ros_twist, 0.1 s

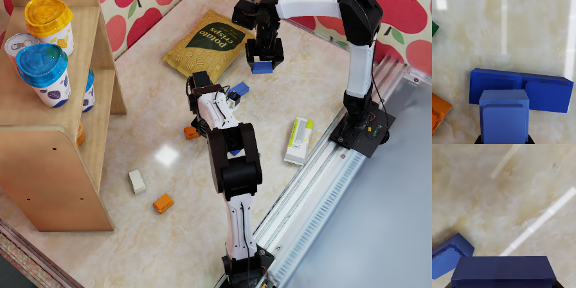R 317 -258 84, 0 1 -100, -77 -64 0, 63. L 287 25 60, 0 -23 -97, -100 1 0, 31. Camera -135 607 1170, 31 -43 -85, -80 -59 1

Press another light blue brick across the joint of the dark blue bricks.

right_twist: {linear: {x: 0.000, y: 0.000, z: 0.000}, angular: {x: 0.00, y: 0.00, z: 0.00}}
right_gripper: {position: 0.050}
left_twist: {linear: {x: -0.011, y: -0.022, z: -0.005}, angular: {x: 0.00, y: 0.00, z: -0.14}}
left_gripper: {position: 0.019}
